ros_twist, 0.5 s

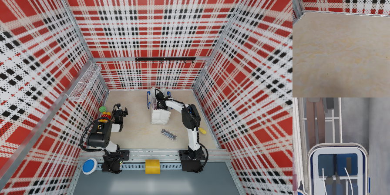R 432 -99 66, 37 -5 -93, -9 -100 1, 52. L 388 321 108, 93 19 -32, 19 -98 -3, 91. Camera -122 58 895, 64 0 -77, 0 -100 -1

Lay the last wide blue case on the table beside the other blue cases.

right_twist: {linear: {x: 0.003, y: 0.002, z: 0.015}, angular: {x: 0.00, y: 0.00, z: 0.00}}
right_gripper: {position: 0.041}
left_twist: {linear: {x: 0.000, y: 0.000, z: 0.000}, angular: {x: 0.00, y: 0.00, z: 0.00}}
left_gripper: {position: 0.091}
